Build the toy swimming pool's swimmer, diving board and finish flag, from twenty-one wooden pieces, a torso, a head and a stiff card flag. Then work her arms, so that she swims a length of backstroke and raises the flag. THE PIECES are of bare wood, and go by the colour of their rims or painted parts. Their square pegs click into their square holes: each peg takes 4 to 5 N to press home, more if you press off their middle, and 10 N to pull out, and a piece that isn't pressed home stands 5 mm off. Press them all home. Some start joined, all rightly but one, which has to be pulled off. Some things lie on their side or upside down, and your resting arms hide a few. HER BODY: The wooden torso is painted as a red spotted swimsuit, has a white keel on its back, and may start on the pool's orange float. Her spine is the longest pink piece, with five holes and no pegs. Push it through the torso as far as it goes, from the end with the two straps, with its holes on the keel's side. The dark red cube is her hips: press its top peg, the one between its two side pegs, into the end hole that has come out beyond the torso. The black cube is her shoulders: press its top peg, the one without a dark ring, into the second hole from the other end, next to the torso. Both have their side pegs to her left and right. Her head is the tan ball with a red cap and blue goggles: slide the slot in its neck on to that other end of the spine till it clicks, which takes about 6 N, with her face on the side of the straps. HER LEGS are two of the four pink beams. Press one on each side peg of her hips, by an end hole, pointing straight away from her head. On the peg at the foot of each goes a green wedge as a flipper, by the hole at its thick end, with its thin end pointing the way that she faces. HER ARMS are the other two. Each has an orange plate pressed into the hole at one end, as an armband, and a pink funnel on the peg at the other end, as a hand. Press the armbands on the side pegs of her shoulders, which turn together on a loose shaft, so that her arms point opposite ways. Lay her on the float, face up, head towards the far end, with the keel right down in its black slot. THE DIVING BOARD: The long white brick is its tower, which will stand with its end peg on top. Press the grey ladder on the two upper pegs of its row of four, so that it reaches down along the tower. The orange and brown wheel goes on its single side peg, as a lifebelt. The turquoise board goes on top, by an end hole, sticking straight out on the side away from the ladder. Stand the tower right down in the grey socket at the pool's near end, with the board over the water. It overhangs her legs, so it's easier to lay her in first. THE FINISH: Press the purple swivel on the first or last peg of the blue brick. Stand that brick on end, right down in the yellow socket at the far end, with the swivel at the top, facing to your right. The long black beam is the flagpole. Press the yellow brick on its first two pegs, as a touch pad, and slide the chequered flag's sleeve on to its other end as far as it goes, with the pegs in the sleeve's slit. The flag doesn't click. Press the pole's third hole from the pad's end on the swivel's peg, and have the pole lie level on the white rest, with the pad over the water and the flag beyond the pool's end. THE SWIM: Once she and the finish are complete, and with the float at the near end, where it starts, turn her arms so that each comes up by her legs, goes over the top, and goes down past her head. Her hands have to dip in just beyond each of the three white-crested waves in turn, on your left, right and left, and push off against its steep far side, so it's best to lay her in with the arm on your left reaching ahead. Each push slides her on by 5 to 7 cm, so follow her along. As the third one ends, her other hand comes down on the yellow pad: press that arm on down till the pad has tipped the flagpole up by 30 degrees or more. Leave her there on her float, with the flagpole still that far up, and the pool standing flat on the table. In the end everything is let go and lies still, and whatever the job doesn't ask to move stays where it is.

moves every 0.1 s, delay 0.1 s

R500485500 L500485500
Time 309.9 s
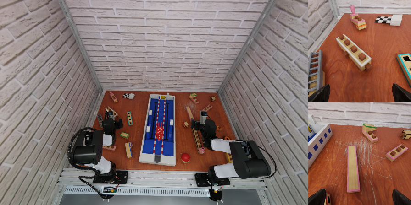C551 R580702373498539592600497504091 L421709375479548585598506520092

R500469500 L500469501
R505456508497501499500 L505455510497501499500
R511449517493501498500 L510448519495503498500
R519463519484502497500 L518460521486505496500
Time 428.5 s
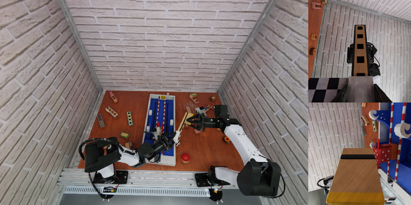C551 R545664343406527522525596489031 L530666325584483552473404512053

R503499506503501499490 L501500497
R503499506503501499490 L501500496
R503499506503501499490 L502500496
R502499506503501499490 L488503486
R502499506503501499490 L475506477
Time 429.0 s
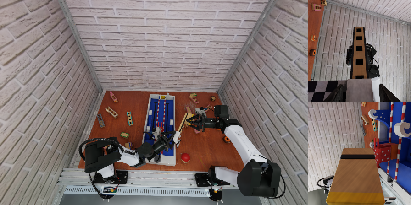C551 R545664342406527522526596489031 L529666326583483553473404512053

R502499506 L469507475501502500514
R502499506 L472501476501502499514
R502499505 L483496485502502499507
R502499505 L488496489
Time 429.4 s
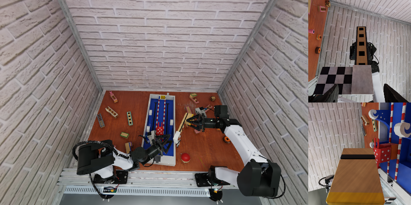C551 R545664343406527522526596489031 L521668320583484553474404512066

R502499505 L493496492501502501500
R501499505 L495499492500502504500
R501499505 L497494494499501508500
R501499505 L500490496499501511500
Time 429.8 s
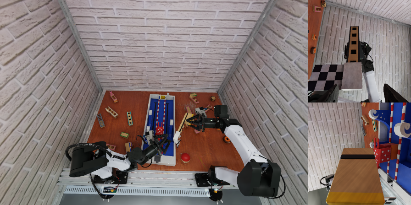C551 R545664343406527522526596490031 L518664320582482554472405511066

R502499505 L504488500498500515500
R502499505 L507492502497500520500
R502499505 L506503504495499526500
R502499505 L504511504494499530500
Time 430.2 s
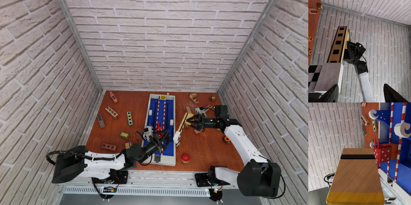C551 R545664343406527522526596490031 L519652321582487556477403511066

R502499505 L501518505494499534500
R501499505 L497522505493498536500
R501499505 L489527506493497539500
R501499505 L482531505493497541500
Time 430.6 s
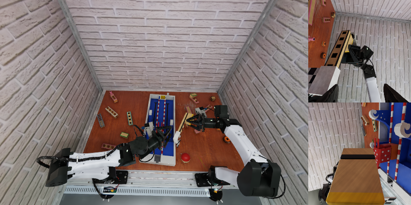C551 R545663343406527522526596490031 L520649324580510559502401514066

R501500505 L472537503492497543500
R501499505 L464542501492497545500
R502500504 L455549498491497547500
R502500504 L448554496490497549500
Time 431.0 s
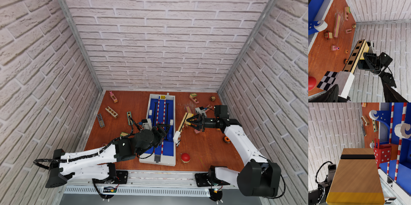C551 R545663343406527522526596490031 L514653326569539561534408520066

R501500504 L439561493490498550500
R501500504 L433564490489498550500
R501500504 L426566486489499549500
R502500504 L423563483489500547500
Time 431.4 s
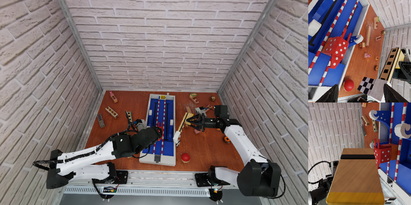C551 R545663343406527522526596491031 L499668326544568559568432528066

R501500504 L422562481490500545500
R501500504 L420565479489501544500
R501500504 L421566478489501541500
R502500504 L424562478490501538500
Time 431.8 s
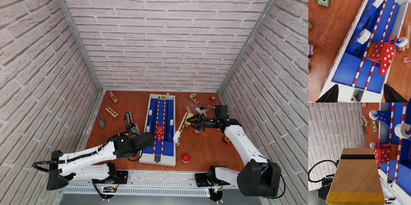C551 R545663343406527522526596491031 L480685322514584552588465532066

R501500504 L435554480492502531500
R501500504 L445547483493502526500
R501500504 L457538488495501520500
R502500504 L466532491496501516500
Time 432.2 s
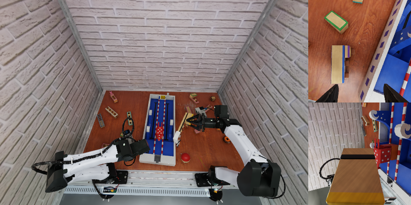C551 R545663343406527522526596491031 L465701318493588546594490533066

R501500504 L474526494498501512500
R501500504 L479523496498501509500
R501500504 L482520498498501508500
R502500504 L484518499498500507500
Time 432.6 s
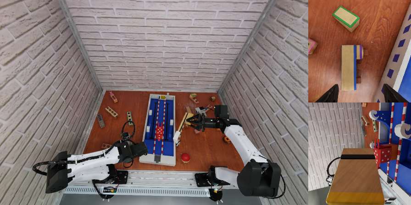C551 R545663343406527522526596491031 L462707318489588546595495532066

R501500504 L486515498498501507500
R501500504 L486513497498501506500
R501500504 L486511496498501506500
R502500504 L485511496498500506500
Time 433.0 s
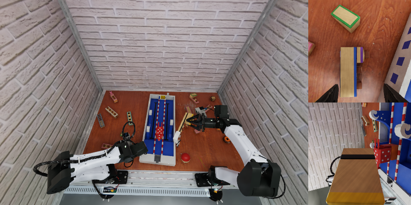C551 R545663343406527522526596491031 L461709319489588546595495532066

R502500504 L486510495498500506500
R501500504 L485509494498500506500
R501500504 L485508493498500507500
R501500504 L484508493497500507500
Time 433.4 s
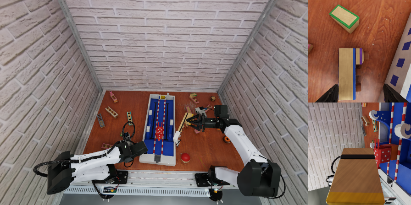C551 R545663343406527522526596491031 L462710320489588546595495532066

R501500504 L484507493497500507500
R501500504 L485507493497500507500
R501500504 L485507492497500507500
R502500504 L485507492497500507500
R502500504 L485507493498500507500
R501500504 L485507493498500507500
R501500504 L485507493498500507500
R501500504 L484507493497500507500
R501500504 L484507492497500507500
R501500504 L487505493498500506500
R501500503 L488504494498500505500
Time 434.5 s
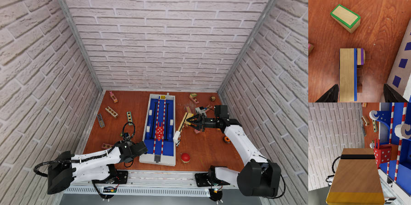C551 R545663343406527522526596491031 L461711320488588546595496532066

R501500503 L487504494498500505500
R501500503 L487504494498500505500
R501500503 L488505494498500505500
R501500503 L488504494498500505500
R501500503 L488504494498500505500
R501500503 L488504494498500505500
R501500503 L488504494498500505500
R501499502 L489504494498500505500
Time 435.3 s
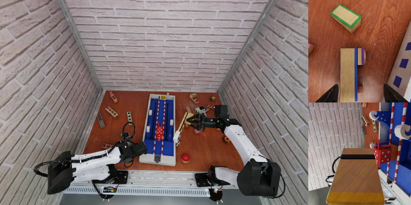C551 R545663343406527522526596491031 L461711319488588546595496532066

L490503495498500504500
L493501497499500503500
L495500498
L496500498
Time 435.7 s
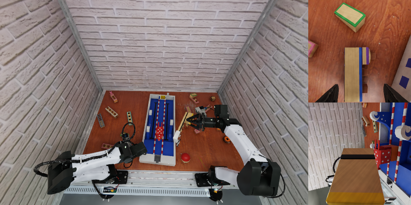C551 R545663344406527523526596492031 L459712319486588545595499532066

L496500498
L496500498
L496500498
L496500498
L496500498
L494508502
L492515505500500500500
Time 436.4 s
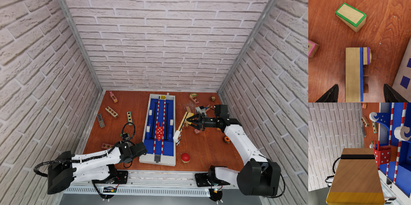C551 R546663344407527523526596492031 L459712318485588545595500532066

L493515505
L498513506
L504511507501502497500
L504512507501501497500
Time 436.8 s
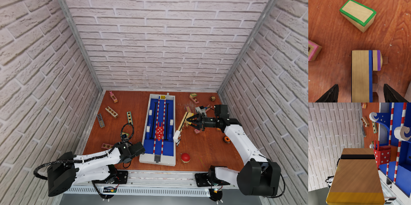C551 R546663344407527523526596492031 L456717320483588545595501533066

L504509504
L504508503
L504508503
L501510503
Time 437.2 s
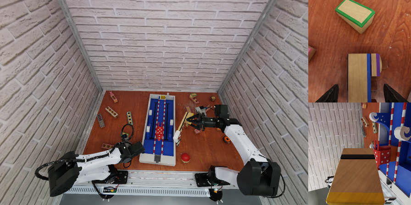C551 R546663344407527523526596492031 L456719321484587546595500532066

L501511503
L502510503
L503507502
L504505500
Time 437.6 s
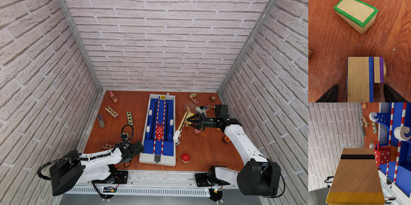C551 R546663344407527523526596492031 L455722322483587546595501533066

L504503500
L503503499
L502503498
L502503498
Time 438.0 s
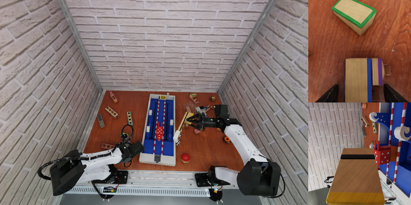C551 R546663344407527523526596492031 L455722323484587547595500532066

L502503498
L502503498
L502503498
L501503498
L501503498
L501503498
L501503497
L501503497
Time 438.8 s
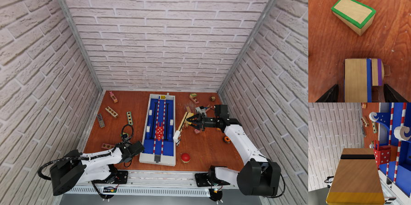C551 R546663344407528523526596492031 L455722322484587546595500532066

L501503497
L502503497
L502502498
L502502498
L502502498
L501502498
L501502499
L501502499
L501501499
L501501499
L501501498
L501501498
L501501499
L501501499
L501501498
L501501498
L501501499
L501501499
L501501498
L501501499
L501501499
L501501498
L501501498
L501501499
L501501499
L501501498
L501501498499500500460
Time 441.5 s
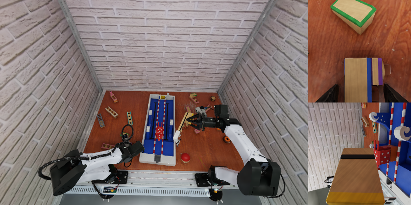C551 R546663344407528523526596492031 L456722322484587546595500532066

L501501499499500500460
L501501499499500500460
L501501499499500499460
L501501499499500499460
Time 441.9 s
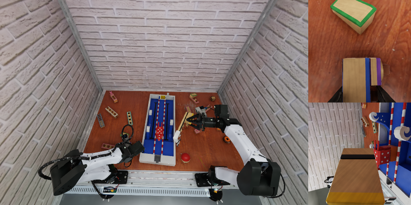C551 R546663344407528523526596492031 L456722322484587546595500532043

L501501498499500499460
L501501499
L501501499
L501501498
L501501498
L501501499
L501501499
L501501499
L501501498
L501501499
hold
L501501498
L501501499
L501501499
L501501499
L501501499
L501501498
L501501499
L501501499
L501501499
R514500499502506494490 L501486499
R528500498504511489490 L501471499
R546499495506517481490 L490454503498499498490
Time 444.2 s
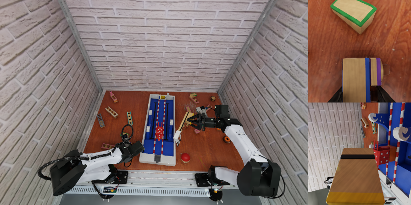C551 R549663344409530528529595492031 L455720322485588545595500532043

R555501492506520475490 L478444508498497497490
R560505489504520471490 L462445509497496498490
R561510486501519468490 L455451505495499500490
R561512485498518467490 L455455503496502501490
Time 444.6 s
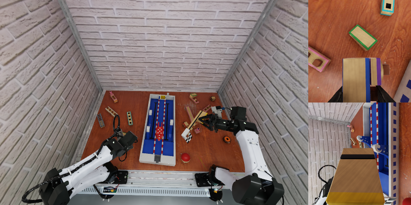C551 R568659343429547553550586491031 L446703327486588545590492543043

R561513485496517466490 L460456504498505501490
R559512485495516465490 L463454507501507501490
R559512486494515464490 L465451510504508501490
R557510487493514464490 L465448514508508503490
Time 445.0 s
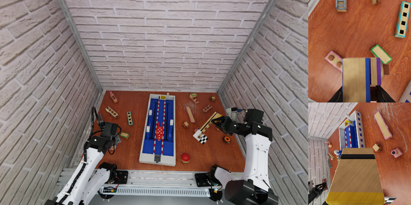C551 R586660340459566563573566479031 L429689330483588544586492550043

R558509488493514463490 L465446516510509505490
R555507490494514464490 L469449517511510507490
R553505491495514464490 L471453518511509508490
R548502494498513467490 L478459517510509509490
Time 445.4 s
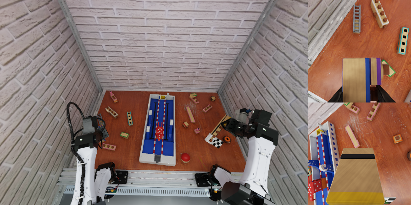C551 R601662336491578563586537466031 L415676332478584550586493551043

R544501497500512470490 L480461518510507510490
R537502499501510476490 L484463518511506510490
R531504501501509480490 L484465518511504509490
R526504503501507484490 L486468516511503508490
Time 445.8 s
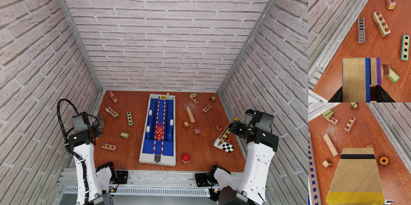C551 R611661333516576563589516458031 L410670334474581553588497548043

R522503504502506486490 L487469516510503508490
R518502505502505489490 L489470515510503508490
R516501505502504490490 L490472515509502507490
R513501506502503492490 L492473513509502506490
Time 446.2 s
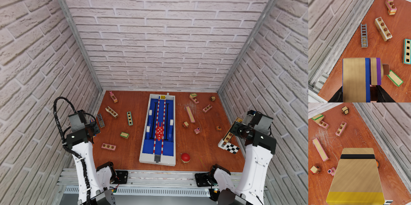C551 R614661333525574563589509454031 L407667336471579554588499547043

R512502505502503493490 L493474512509502506490
R510502505501503494490 L493475512509501506490
R510502505501503494490 L493476512509501506490
R509502505501502495490 L494477512509501505490
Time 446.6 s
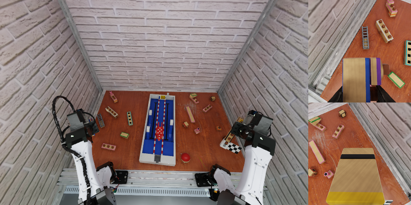C551 R616661333529572563588506453031 L406666336470578555588501547043

R508503505501502496490 L494477511509501505490
R507503505501502496490 L495477511509501504490
R507503505501502497490 L496478511508501504490
R506503505501502497490 L497478511508502504490
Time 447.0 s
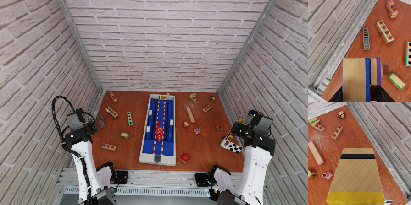C551 R616661333530571563588505453031 L405666336469578555588501548043

R506503505501502497490 L497479511508502504490
R506504505500502497490 L497479511508502504490
R506504505500502497490 L497479511508501504490
R506504505 L497479511508501504490
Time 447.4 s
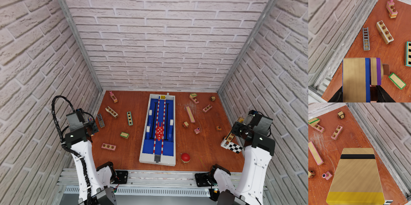C551 R616660333530571563588504453031 L405666336469578555588501547043

R506504505 L497479511508501504490
R506504505 L497479511508501504490
R505504505 L497479511508501504490
R505504505 L497479511508501504490
R505503504 L497482509508501503490
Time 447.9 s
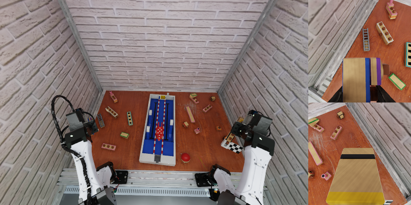C551 R617661333531571563588503453031 L404663337468576557588501547043

R505502504 L498489506505500502490
R505502503 L500495503
R504502503 L501497502
R504502503 L501497501
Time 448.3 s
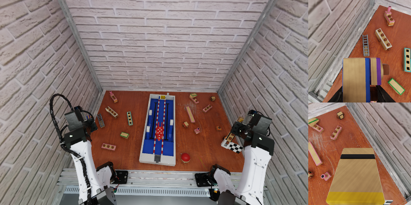C551 R617661333531571563588503453031 L404661339467573560588501547043

R504502503 L501497501
R504502503 L501498501
R504503503 L500498501
R504503503 L500498501
R502502502 L500498501
R502501502 L500498500
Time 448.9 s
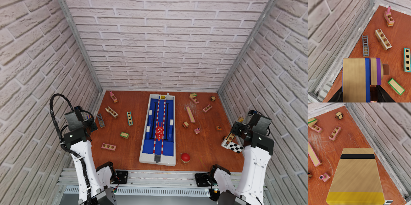C551 R618661333533571563588502452031 L404661339467573560588501547043

R502501502 L500498500
R501501502 L500498500
R493495509500492497490 L503495513505504503490
R485489517499484493490 L506492526508507506490
R474480525499475488490 L513489543513511509490
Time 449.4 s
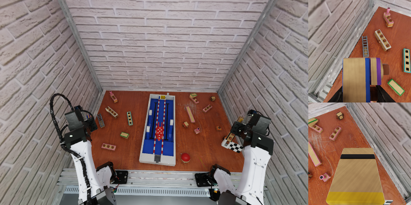C551 R616661335530571564590500457031 L405659341468570564590501543043

R469470530500469484490 L517489552515512511490
R465465530501466481490 L522489554517512511490
R463465528501466480490 L524485554520511510490
R459467524502465480490 L529480549522510509490
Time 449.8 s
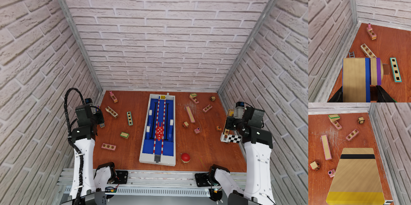C551 R604653344516568572599486491031 L415656357476557579596505526043

R458470522502465479490 L533477546524509507490
R456471518503466479490 L539475540525509505490
R454471516503466479490 L542474535525508503490
R452471513504466479490 L546474527525508501490
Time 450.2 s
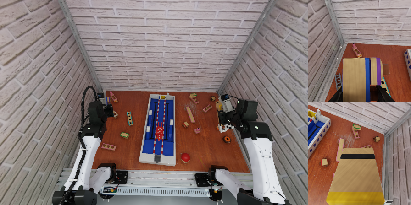C551 R589644352500563577591467527031 L430650370487537592599506512043

R451472510505466479490 L548473522525508499490
R450475506506466479490 L549473514525508497490
R448476503507466479490 L549473509525508495490
R447476499508467479490 L550473500524508492490
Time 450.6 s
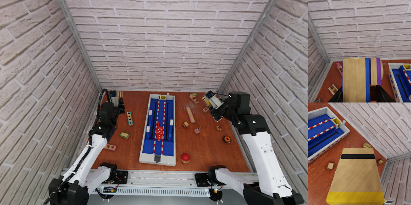C551 R571636355483560578567449554031 L449644375501516599600503498043

R446476496510467479490 L550474495524508490490
R446476492511467480490 L549474486523509487490
R446476490512467480490 L547475481522509486490
R446476486513467481490 L543476473521509483490
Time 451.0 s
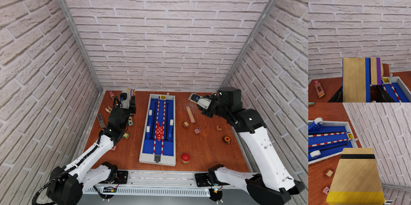C551 R552628353465556575533432566031 L469637371516494598598495483043

R445477483514468481490 L541476469520509481490
R446479477516468482490 L534480465517509480490
R446479474517468483490 L527482464515509480490
R449479471518468484490 L518486466512507482490
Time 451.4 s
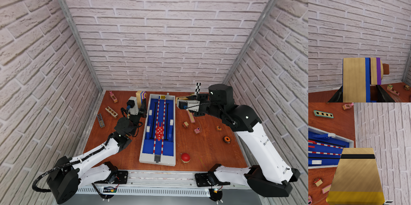C551 R533620347447552567498420560031 L484631360527473592593483467043

R449478469519469485490 L513489469510506483490
R455481469518472487490 L509494475507505486490
R461485470516475488490 L507498479504504489490
R471490478513481490490 L505501484502502493490
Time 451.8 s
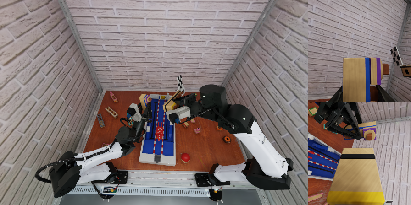C551 R517613336433547557471413539031 L489626350529460587586472458043

R476493483511485492490 L506503487501502495490
R482498490508490494490 L506507492
R484499494506493495490 L507509494
R486500499504496497490 L508510496498499503490
